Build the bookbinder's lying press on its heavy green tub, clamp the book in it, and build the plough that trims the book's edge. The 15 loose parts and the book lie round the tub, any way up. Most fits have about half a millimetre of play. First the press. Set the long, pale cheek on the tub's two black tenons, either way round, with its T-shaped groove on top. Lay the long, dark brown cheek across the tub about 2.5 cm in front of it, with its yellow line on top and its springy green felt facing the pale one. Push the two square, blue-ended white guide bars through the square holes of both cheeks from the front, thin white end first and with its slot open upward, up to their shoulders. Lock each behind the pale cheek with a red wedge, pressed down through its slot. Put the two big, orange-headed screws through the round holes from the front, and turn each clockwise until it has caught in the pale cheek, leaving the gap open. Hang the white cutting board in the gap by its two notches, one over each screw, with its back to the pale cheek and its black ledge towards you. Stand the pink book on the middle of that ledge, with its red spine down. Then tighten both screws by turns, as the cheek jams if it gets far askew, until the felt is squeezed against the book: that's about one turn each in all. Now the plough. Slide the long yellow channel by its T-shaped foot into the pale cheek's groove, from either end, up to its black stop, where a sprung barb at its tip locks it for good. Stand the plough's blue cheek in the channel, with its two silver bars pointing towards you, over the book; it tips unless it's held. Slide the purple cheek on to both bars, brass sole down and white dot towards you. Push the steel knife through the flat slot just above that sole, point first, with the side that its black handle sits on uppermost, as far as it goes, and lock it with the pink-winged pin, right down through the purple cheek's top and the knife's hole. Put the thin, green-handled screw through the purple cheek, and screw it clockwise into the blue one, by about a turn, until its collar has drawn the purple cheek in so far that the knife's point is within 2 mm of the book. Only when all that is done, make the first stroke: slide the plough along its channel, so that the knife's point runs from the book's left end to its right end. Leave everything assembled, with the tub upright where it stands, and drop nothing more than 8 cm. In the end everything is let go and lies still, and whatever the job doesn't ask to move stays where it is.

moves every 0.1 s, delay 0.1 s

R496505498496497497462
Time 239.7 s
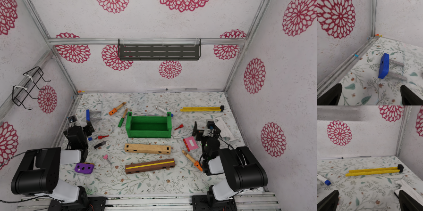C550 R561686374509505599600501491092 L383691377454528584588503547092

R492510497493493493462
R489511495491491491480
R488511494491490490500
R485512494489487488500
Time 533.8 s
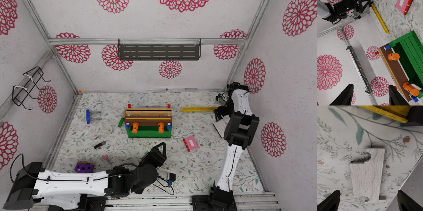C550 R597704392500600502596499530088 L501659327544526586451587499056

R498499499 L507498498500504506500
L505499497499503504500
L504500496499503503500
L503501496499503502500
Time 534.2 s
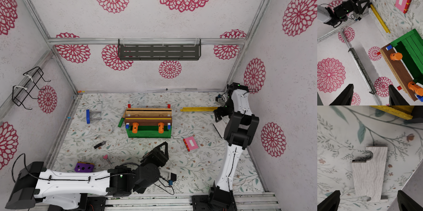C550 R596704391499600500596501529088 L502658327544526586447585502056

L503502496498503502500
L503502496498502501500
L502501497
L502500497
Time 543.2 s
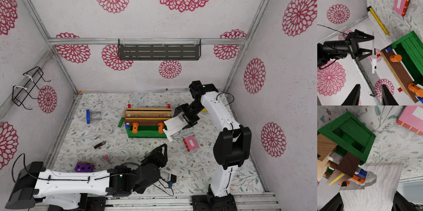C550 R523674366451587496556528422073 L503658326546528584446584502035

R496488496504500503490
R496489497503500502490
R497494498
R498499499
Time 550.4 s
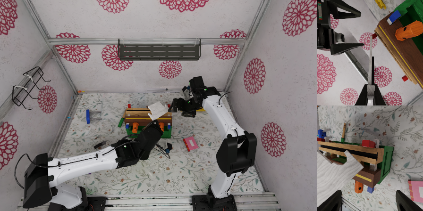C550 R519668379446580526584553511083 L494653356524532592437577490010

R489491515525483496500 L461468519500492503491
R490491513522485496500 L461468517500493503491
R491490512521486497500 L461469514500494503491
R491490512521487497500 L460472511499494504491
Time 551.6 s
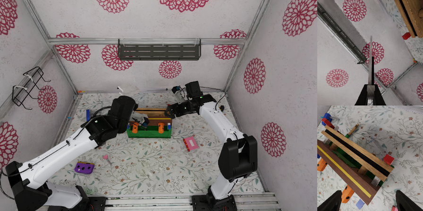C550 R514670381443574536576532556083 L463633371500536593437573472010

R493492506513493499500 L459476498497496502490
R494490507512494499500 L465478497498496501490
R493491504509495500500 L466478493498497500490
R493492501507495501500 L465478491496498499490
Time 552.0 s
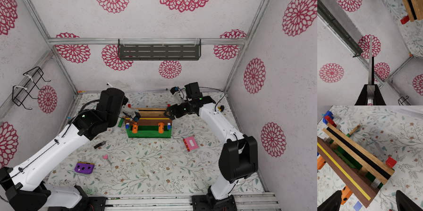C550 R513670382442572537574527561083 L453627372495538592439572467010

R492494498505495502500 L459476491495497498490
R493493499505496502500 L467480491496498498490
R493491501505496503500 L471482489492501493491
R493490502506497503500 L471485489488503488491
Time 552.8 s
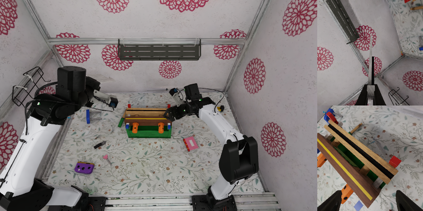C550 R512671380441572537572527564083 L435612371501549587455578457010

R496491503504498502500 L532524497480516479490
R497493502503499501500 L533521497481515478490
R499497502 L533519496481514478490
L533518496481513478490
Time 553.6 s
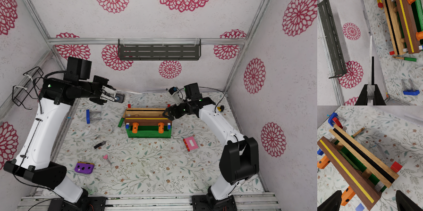C550 R511669381439569538571525566083 L451623374542567561473574438010

L525520494477509479490
L523518493477508479490
L521517494476507479490
L520517494476507479490
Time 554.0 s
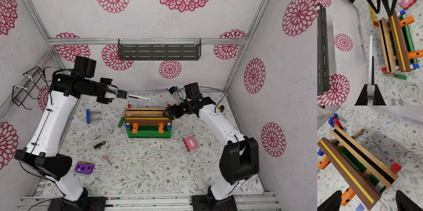C550 R511668381439569539570525566083 L457630376557569544481564425010

L518515494476506479490
L517515494475506479490
L516517494474505479490
L514520495473504479490
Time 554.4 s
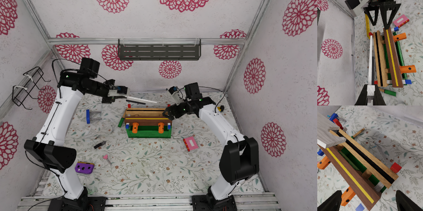C550 R511668381439569539570525566083 L461637378570566529489549414010

L512520495472504479490
L511520496471503478490
L510520501473503478490
L509518503475503478490
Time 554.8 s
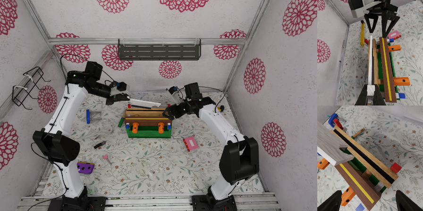C550 R511668381439569539570525566083 L463643380580558514495530405010

L508517505478503478490
L507516504480502479490
L506512500484502483490
L505509499487502486490
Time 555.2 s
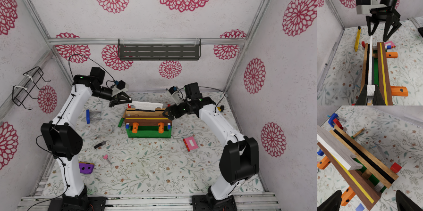C550 R511668381439569539570525566083 L464650384588547505499512401010

L504506498490502489490
L502507498491502490490
L501510497491501491490
L501511497491501492490
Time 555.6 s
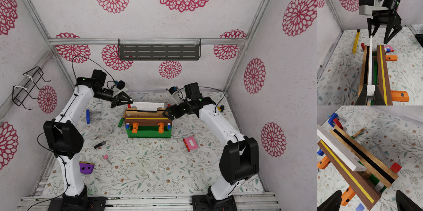C550 R511668381439569538570525566083 L465653385591541503500507400010

L501508497492501493490
L501504497495502493490
L502506497496502493490
L501507497495502493490
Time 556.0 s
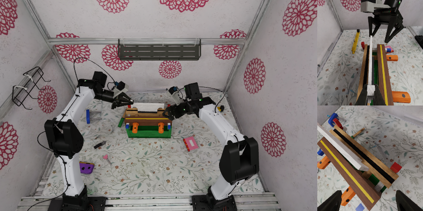C550 R511669381439569538570525566083 L465655386592540502500505400010

L501506496495502494490
L501502496495502494490
L501501495495502494490
L501501495495502494490
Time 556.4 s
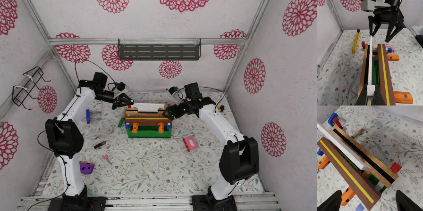C550 R511669381439569538571525566083 L465656386592539502500505400010

L500501495495502495490
L500502495495502496491
L500502495496501497491
L500501495498501498491
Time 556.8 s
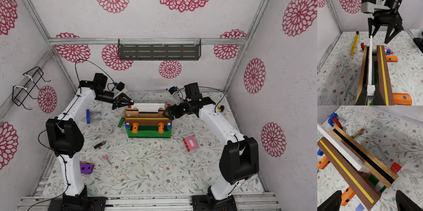C550 R511669381439569538571525566083 L465657386593536500499502400010

L500499496
L500496498
L500495499
L500496500
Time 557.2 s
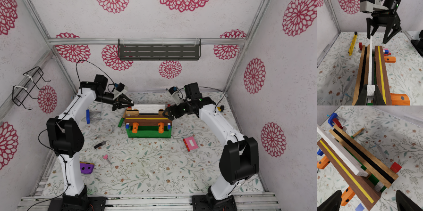C550 R511669381439569538571525566083 L465658385594534499499500400010

L500496500
L500496500
L500496500
L500496500
L500496500
L500496500
L500497500
L500497500
L500497500
L500497499
L500497499
L500498499
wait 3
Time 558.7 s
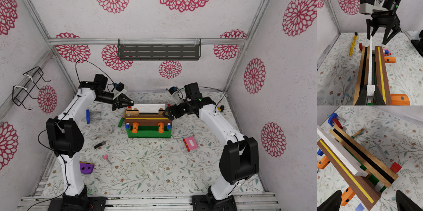C550 R511669381439569538571525566083 L465657385594534499498501400010

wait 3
L498501501500500502490
L497501502502501503490
L497504502502501503490
L497512502502500503491
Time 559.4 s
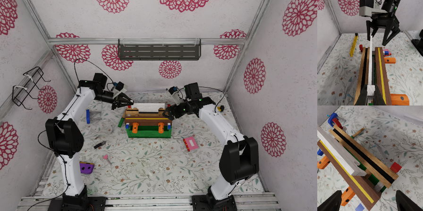C550 R511669381439569538571525566083 L465654385594534499498504400010

L498519502
L498518502
L498512502501500502490
L499511502
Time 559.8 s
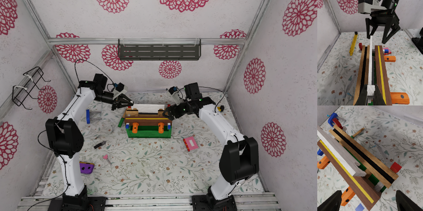C550 R511669381439569538571525566083 L465656385593536499498503400010

L499514502
L499516502
L499516502
L499514502
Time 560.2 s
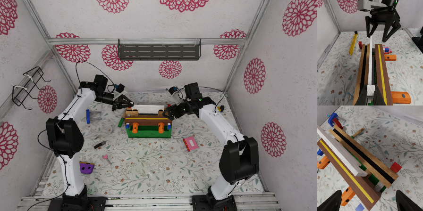C550 R511669381439569538571525566083 L465659385593536499498503400010

L499514502
L499514502
L499513501
L499513502
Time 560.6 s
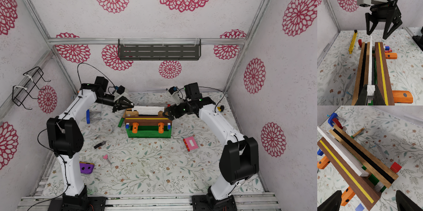C550 R511669381439569538571525566083 L465661385593536499498503400010

L499513502501500501490
L499514503
L499515503500500501490
L499517503
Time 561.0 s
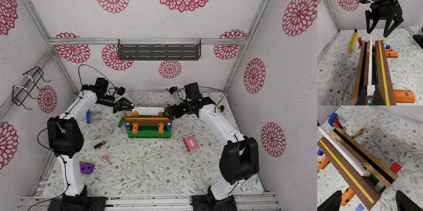C550 R511669381439569538571525566083 L465663385593536499498504400010

L499516503
L499518503498500501490
L499519504
L499521504
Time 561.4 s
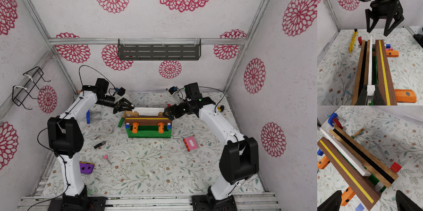C550 R511669381439569538571525566083 L465664385593536499498504400010

L499523504
L499525504
L499525504
L500525504
L499524504
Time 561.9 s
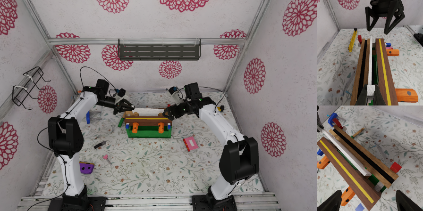C550 R511669381439569538571525566083 L465666385593536499498504400010

L499523504
L499523504
L500523504
L500524504
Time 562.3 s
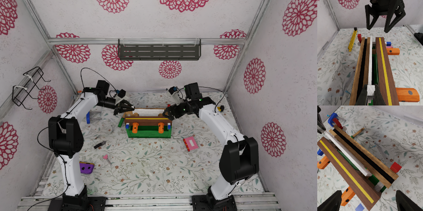C550 R511669381439569538571525566083 L465667385593536499498504400010

L500524504
L500524504
L500524504497500501491
L500523504497500501491
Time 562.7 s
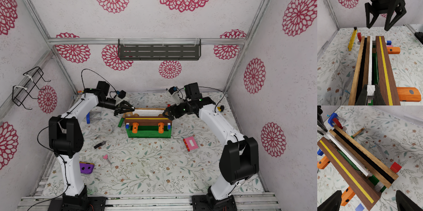C550 R511669381439569538571525566083 L465669385593536499498504400010

L500523504497500501491
L500523503496500500490
L500522503496500499490
L500521503496500499490
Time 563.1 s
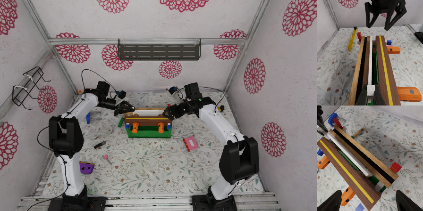C550 R511669381439569538571525566083 L465669385593536499498504400010

L500520503496500499490
L500517503496500499490
L500513502497500499491
L500506501
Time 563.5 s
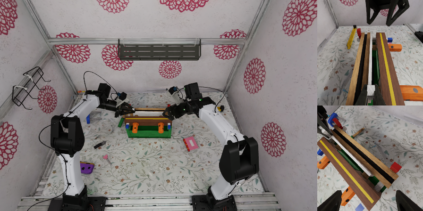C550 R511669381439569538571525566083 L465673386594535498497501400010

L499504500
L499503500
L499503500
L499503500
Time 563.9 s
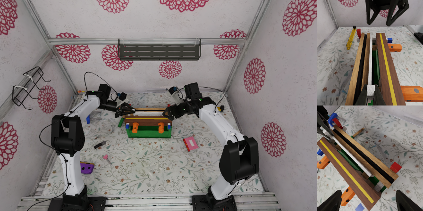C550 R511669381439569538571525566083 L465674386594534498497501400010

L499503500
L499503500
L499503500
L499503500
L499502500
L499503500
L499503500
L499502500
L500500500500500500490
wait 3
L500500500500500500523
L500500500500500500523
L500499500500500500518
L501495500
L502493499
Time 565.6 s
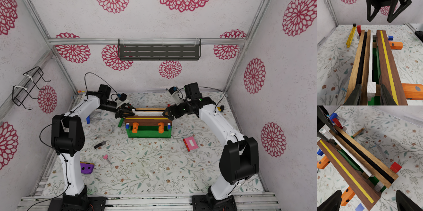C550 R511669381439569538571525566083 L465676386593536498498500400031

L502493499
R508505496494505501509 L490488499
R516510493489509501509 L478483499500501498500
R521513491486512501505 L471476494500499503500
R523515489484513500500 L471473486500497509500
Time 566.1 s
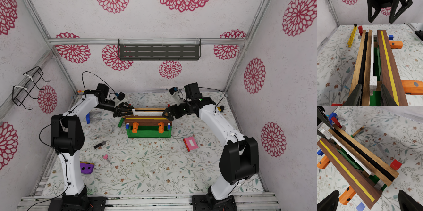C550 R512670380440571537573529563091 L461673387593536500499502400031

R526517487483516500500 L487478469496494514500
R528519485481518501500 L500476459495491518500
R529520484480519501500 L506473455496486518500
R530517483480520501500 L507473462498482517500
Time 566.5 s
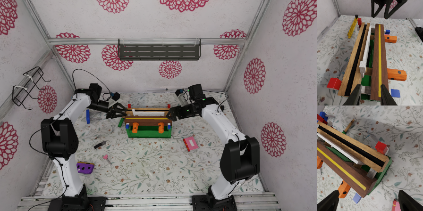C550 R519674378445576534580538546091 L455670379588547503506495400031

R528516483481520501500 L503481472499477513500
R528517482480521501500 L499486479500473511500
R527519482479521501500 L498488483501471506500
R526520483479521501500 L497484487503470503500
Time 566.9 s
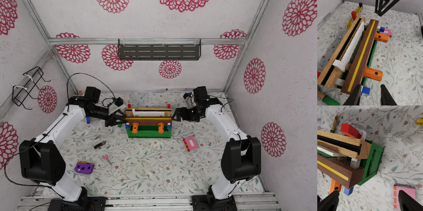C550 R526679376450582529587545522091 L457666365579560516525493403031

R525520483479521501500 L496482490505470498500
R525521482478521500500 L496480493507470495500
R524520483479522500500 L496481495507473492500
R524518484479522500500 L497479498507476490500
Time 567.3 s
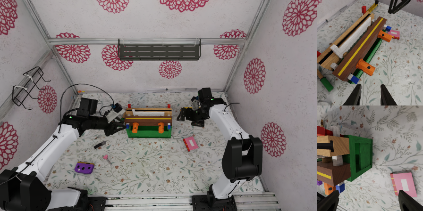C550 R533682373455586525588548496091 L456665357571561535549493413031

R523514486481522500500 L497483501506481491500
R523512488481522500500 L497488502505486493500
R522512488481522500500 L499489504505491495500
R521512488481522500500 L500488505505494496500
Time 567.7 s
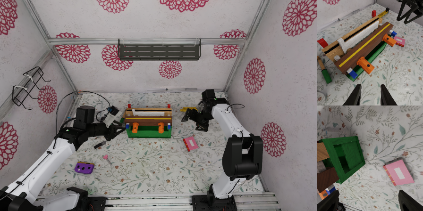C550 R540686370459589519584545470091 L455665355568557547562490422031

R521511488481522500500 L501485505506497497500
R521511487481522500500 L501485504507498498500
R520511487481522499500 L501486503507498499500
R519511487481522499500 L501486503507499499500
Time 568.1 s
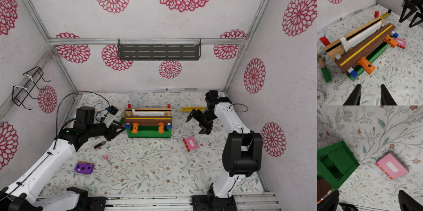C550 R545689369462592513575539446091 L455665356567556549564489424031

R519511487481522499500 L501488502506499499500
R519511487481522499500 L501493501504499499500
R519512487481522498500 L500497501
R518512487481522498500
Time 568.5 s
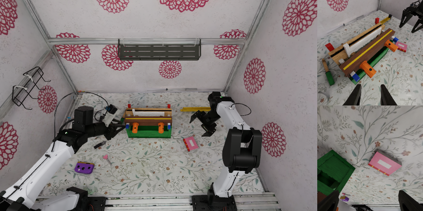C550 R550692367463593506561529427091 L455661356567552552565492424032

R517513488481522498500
R517514488481522498500
R516515490482521497500
R513515491484519497500
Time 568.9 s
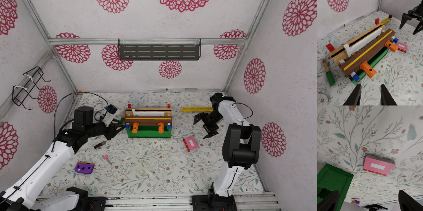C550 R555697366465594499545516412091 L455661356567552553565492425032

R510512492487515497500
R506510490490510498500
R504509490492506498500
R502509489494504499500
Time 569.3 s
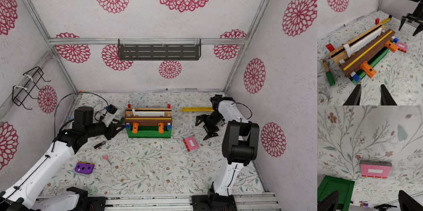C550 R556700366466594495533507406091 L455661356567552553565492425032

R501511488494503499500
R500513486493502499500
R499513486494501499500
R500511487494501499500
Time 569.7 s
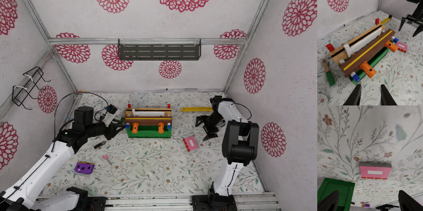C550 R556702366466594494531506405091 L455661356567552553565492425032

R502509488494501499500
R502506490495501499500
R502506489495501499500
R502506489495501499500
R502506489495500499500
